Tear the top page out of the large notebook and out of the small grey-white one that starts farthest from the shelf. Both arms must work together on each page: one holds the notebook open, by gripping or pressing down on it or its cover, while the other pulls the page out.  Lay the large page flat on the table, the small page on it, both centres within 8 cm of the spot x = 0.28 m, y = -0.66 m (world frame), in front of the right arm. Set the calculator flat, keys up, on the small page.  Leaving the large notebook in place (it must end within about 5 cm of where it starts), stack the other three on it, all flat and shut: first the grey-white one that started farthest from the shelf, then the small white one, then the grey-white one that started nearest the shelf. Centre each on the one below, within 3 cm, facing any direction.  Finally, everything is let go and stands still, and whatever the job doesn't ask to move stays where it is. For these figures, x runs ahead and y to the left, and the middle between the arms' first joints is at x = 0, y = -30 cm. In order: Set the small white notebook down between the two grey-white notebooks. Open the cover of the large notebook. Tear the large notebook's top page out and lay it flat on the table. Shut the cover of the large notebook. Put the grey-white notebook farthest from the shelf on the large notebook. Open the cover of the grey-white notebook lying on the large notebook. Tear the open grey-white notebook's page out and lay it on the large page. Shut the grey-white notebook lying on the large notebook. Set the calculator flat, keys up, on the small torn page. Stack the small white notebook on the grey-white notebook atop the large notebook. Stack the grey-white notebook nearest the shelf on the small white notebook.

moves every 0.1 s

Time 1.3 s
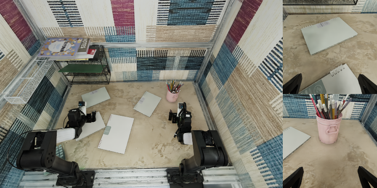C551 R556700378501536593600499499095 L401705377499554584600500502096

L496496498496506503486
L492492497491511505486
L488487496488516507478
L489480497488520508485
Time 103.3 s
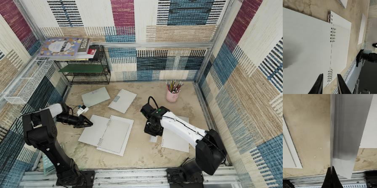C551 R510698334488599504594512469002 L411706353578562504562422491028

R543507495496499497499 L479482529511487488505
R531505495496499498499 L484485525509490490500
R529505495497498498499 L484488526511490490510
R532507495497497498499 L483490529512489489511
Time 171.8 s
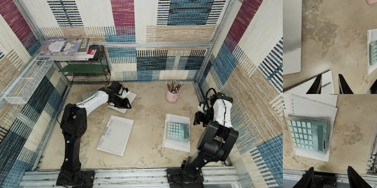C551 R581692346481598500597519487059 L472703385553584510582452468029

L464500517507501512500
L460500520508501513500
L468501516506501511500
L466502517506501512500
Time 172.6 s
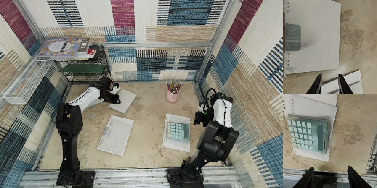C551 R581692346481598500597519487059 L451702396539589523588472461029

L465516517504501514500
L462518518505501515500
L468518517504500513500
L470521516503500512500
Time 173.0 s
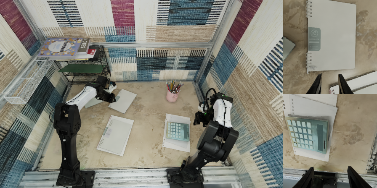C551 R581692346481598500597519487059 L442702400530591529590483459029

L476522514503500511500
L478524512502500511500
L480525510501500510500
L482526507499500509500
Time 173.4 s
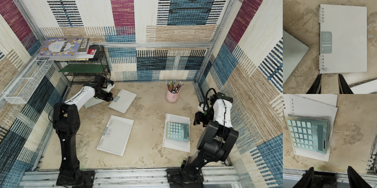C551 R581692346481598500597519487059 L437702404525590534590492457029

L484527504498499508500
L486527503497499508500
L487527503497499507500
L487526503497499507500
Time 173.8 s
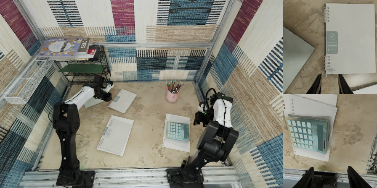C551 R581692346481598500597519487059 L434703406521591536590497456029

L486526503497498506500
L488525501497498506500
L491524499496498505500
L494523498495498504500
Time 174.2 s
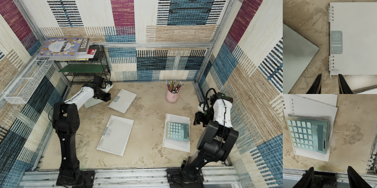C551 R581692346481598500597519487059 L432705407519591538590500456029

L495521499495498503500
L496521498495499503500
L496521498495499503500
L496518499496499503500
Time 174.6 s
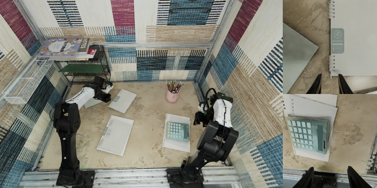C551 R581692346481598500597519487059 L431708406517592536590500456029

L497510499498499502500
L498502500
L500498500
L500498500
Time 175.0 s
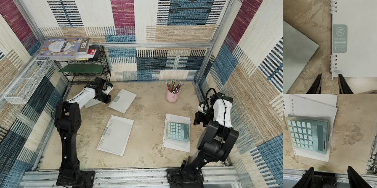C551 R581692346481598500597519487059 L431710406516593534590501457029

L500498500
L501498500
L501498500
L501498500
L501498500
L500498500
L501498500
L500498500
L500498500
L500498500
L500498500
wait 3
L503508503
L505518505
L507528508500499500500
L508538508
L505541504497498501500
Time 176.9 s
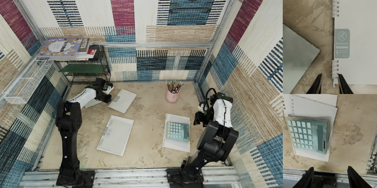C551 R581692346481598500597519487059 L431712409516591537590501457029

L503538499495498501500
L503530496496499501500
L503526496496499501500
L502527495496500501500
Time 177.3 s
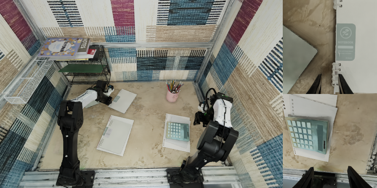C551 R581692346481598500597519487059 L431719409515592535591501458029

L502529494495500502500
L502527493495500502484
L502524494496500502484
L503520495496500501492
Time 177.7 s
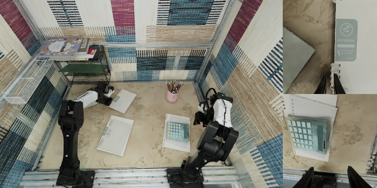C551 R581692346481598500597519487059 L431722408515593534591500458014

L502518496497500501500
L502517496497500501500
L502517496497500501500
L502516496497500501487
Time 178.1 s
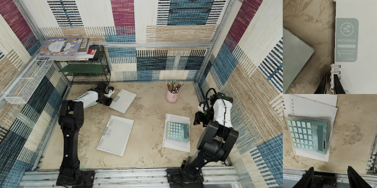C551 R581692346481598500597519487059 L431722408516593534591500458009

L502514496497500501487
L499514496497499501500
L499514496497499501500
L499514496497499501500
L499514496497499501497
L499515496497499501497
L499514496497499501497
L499514496497499501497
L500503498
L500492500499499501497
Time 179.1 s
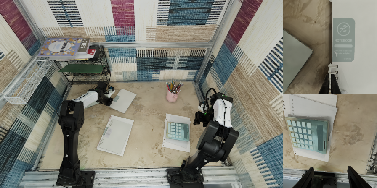C551 R581692346481598500597519487059 L432722408516593534591500458005

L501482501500499500497
L501471503
L501473504
L502476505
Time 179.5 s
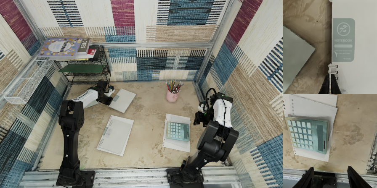C551 R581692346481598500597519487059 L431720407514594532591501458005

L503481505503500499497
L504482505504500498497
L504482507504500498497
L504482507504500498497
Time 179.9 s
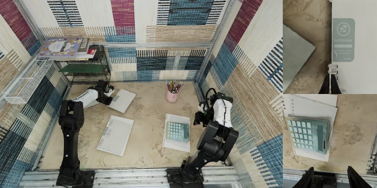C551 R581692346481598500597519487059 L431719407513594531591501459005

L504482507505500498497
L503486506504500498497
L503489503503500498497
L502490503503500499497
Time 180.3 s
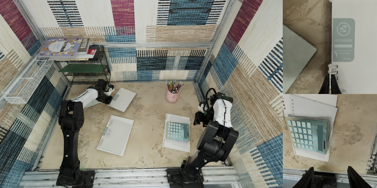C551 R581692346481598500597519487059 L431717408514594533591501459005

L502491503503500499497
L502494502
L502499501
L501503500
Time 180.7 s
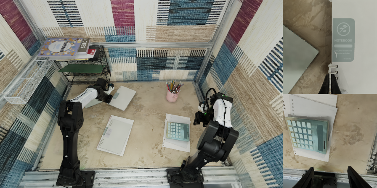C551 R581692346481598500597519487059 L432714409514592536591502459005

L500505499
L500505498
L500505498
L500505498
L500505498
L500505498
L499505498
L500504498
L500504498
L499503499
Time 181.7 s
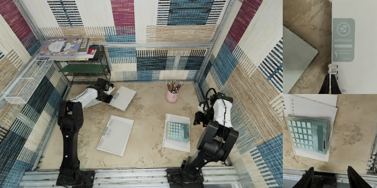C551 R581692346481598500597519487059 L432715409515592535591501459005

L500503499
hold
hold
L499494487
L499487474
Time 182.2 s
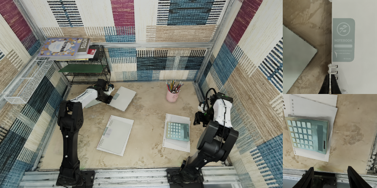C551 R581692346481598500597519487059 L431717407514593534591501459005

L499478462500498500497
L501470475503498499497
L501466479506498499497
L499471476505497500497
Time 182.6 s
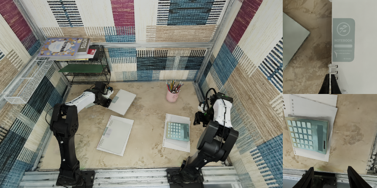C551 R581692346481598500597519487059 L432711396515593534592500460005

L497480463502497501497
L497485472501498501497
L497485473503497501497
L495486471503497501497
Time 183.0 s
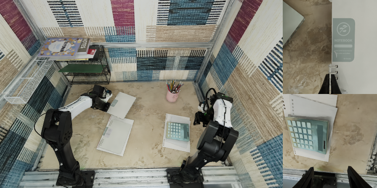C551 R581692346481598500597519487059 L432708384516593533592499461005

L494488461502496502497
L496487473503497502497
L497488475504497502497
L495491472503496502497
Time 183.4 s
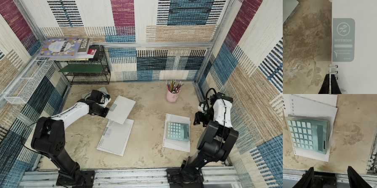C551 R581692346481598500597519487059 L433705373515593534592499462005

L494495461502496502497
L494494472502497502497
L495494473503497502497
L494496472503496502497
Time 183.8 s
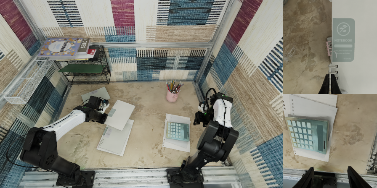C551 R581692346481598500597519487059 L432704363515593535593499463005

L494501461502496503497
L494499472502496503497
L494500473502496503497
L493503471501495503497
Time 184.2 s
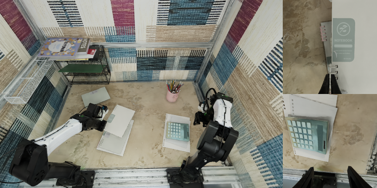C551 R581692346481598500597519487059 L433705350515592536593499464005

L492508461501495503497
L493505471501495503497
L492507474501495503497
L492509477501494503497
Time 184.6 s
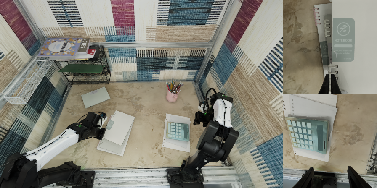C551 R581692346481598500597519487059 L433707338515592536594499465005

L491512474501495503497
L492509478501495503497
L492506484501495503497
L492504492501495504497
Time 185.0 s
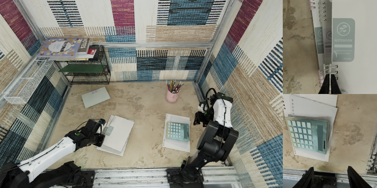C551 R581692346481598500597519487059 L433710330515592536594498466005

L492507497501495504497
L492509501501496504497
L492511502502497504497
L494510504502498504497
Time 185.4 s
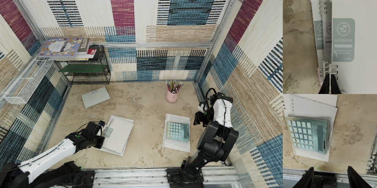C551 R581692346481598500597519487059 L432713329514593535595498468005

L495507506502498503497
L495507507503498503497
L495508506503498503497
L495508505502498503497
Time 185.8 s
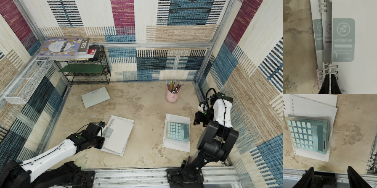C551 R581692346481598500597519487059 L432715329514592536595498468005

L495505505502498504514
L495502506502498503505
L494502505502498504500
L492504502500498505500
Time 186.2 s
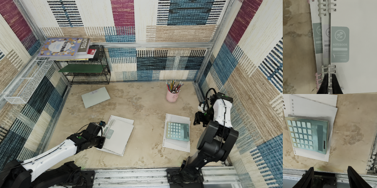C551 R581692346481598500597519487059 L433714330515591538595498468008

L491505500499498505500
L492505500499498505500
L493503499499499504500
L495502499499499503506
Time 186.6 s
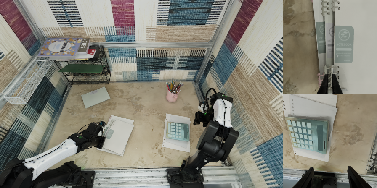C551 R581692346481598500597519487059 L432715330512592538595500469008

L496501499499499502506
L498501498
hold
hold
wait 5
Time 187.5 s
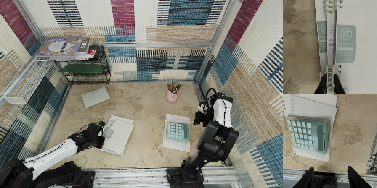C551 R581692346481598500597519487059 L431715330510592538595502470013

L500485500
L500470500
L496469515504504502500
L492474531508508503500
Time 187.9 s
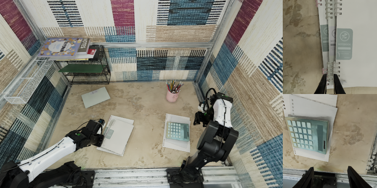C551 R581692346481598500597519487059 L430709332508592538595504469013

L487486539509512506500
L492493530507511505500
L497491535509514503500
L498487542511514502500
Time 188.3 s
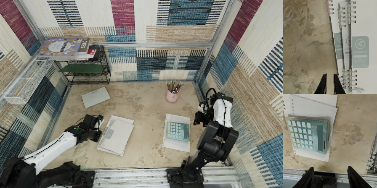C551 R581692346481598500597519487059 L424709339503592539592512463013

L494486552513514503500
L499487543512513501500
L500487543512514501495
L499486546512514501495
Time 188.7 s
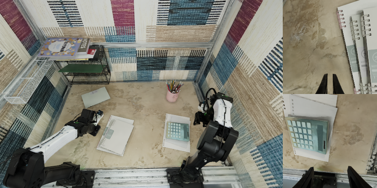C551 R581692346481598500597519487059 L420708349501591542589518458011

L495486554513514502500
L499487544512512501500
L499487544512513501500
L498487546512513501500
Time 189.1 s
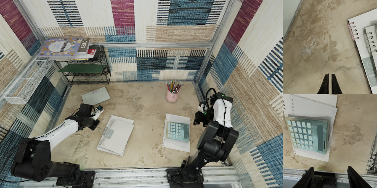C551 R581692346481598500597519487059 L416708361501588547584525451007

L493487554513513502500
L497487545512511501500
L498487544512512501494
L497487547512513501494
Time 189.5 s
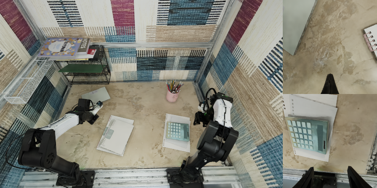C551 R581692346481598500597519487059 L413708370501586550580530447000

L493488554512513502500
L496489544511511501500
L497489543512512502500
L496489544512513502500
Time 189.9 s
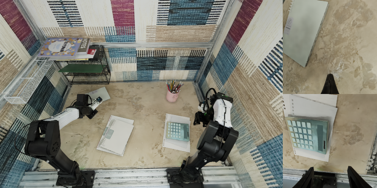C551 R581692346481598500597519487059 L408708383501584554574536443000

L492489553513513503500
L495489543511511501500
L495490543512511502500
L495490544512512502500
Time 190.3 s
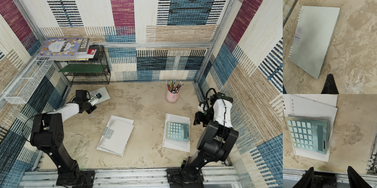C551 R581692346481598500597519487059 L404708394502581558568542440000

L492491552513513503500
L494491542511511502500
L494491542511512502500
L495492544512513503500
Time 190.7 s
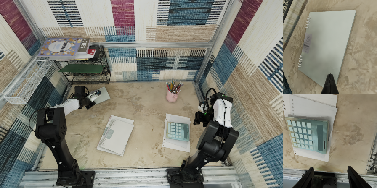C551 R581692346481598500597519487059 L400709406503578562561548437000

L492493551513514504500
L494495539511511503500
L494495539511512503500
L494494542512513503500
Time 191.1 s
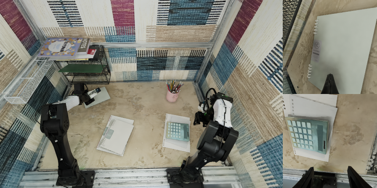C551 R581692346481598500597519487059 L397710416504575566554554435000

L492494549513514504500
L493495539511512503500
L496497532510512503500
L499496529510512503500
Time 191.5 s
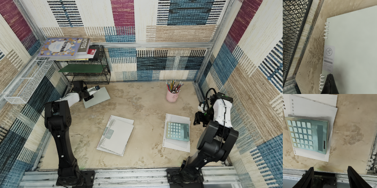C551 R581692346481598500597519487059 L393712427505572570546560435000

L499495529510512503500
L499496526510511502500
L499496522509510501500
L500495519508509501500
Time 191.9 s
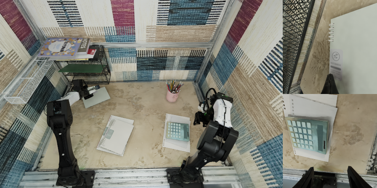C551 R581692346481598500597519487059 L391713432507570571541563434000

L501494518508508500500
L501494517508507500500
L501495517508507500500
L500497517507507500500
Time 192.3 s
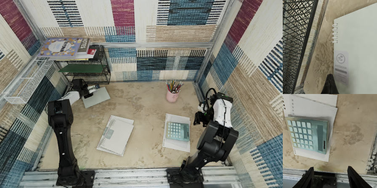C551 R581692346481598500597519487059 L391713435508568573538566435000

L501496515507507500500
L502495511506506499500
L503494508506505499500
L503494508506505498500
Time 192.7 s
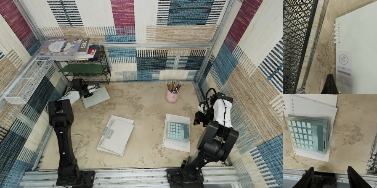C551 R581692346481598500597519487059 L390714436509567573536567435000

L503494508506505498500
L503494508506505498500
L503495507505504499500
L502496505504503499500
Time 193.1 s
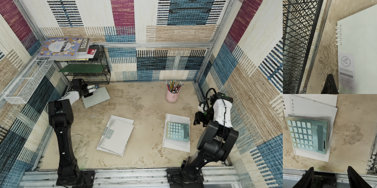C551 R581692346481598500597519487059 L391713437512565575534569436000

L502497504
L501497502
hold
hold
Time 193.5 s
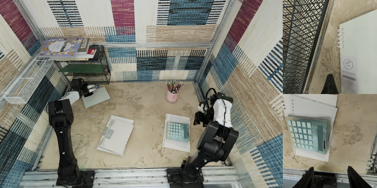C551 R581692346481598500597519487059 L391712438514563577534570437000

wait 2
L490511505499498500500
L481521511
L482521510
L483525506498498500500
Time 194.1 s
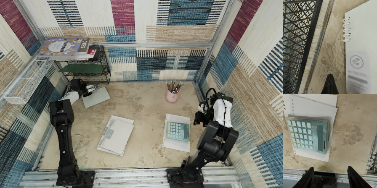C551 R581692346481598500597519487059 L386717442512563577535570438000

L488523505
L495518507
L498517506
L501519499498500500500
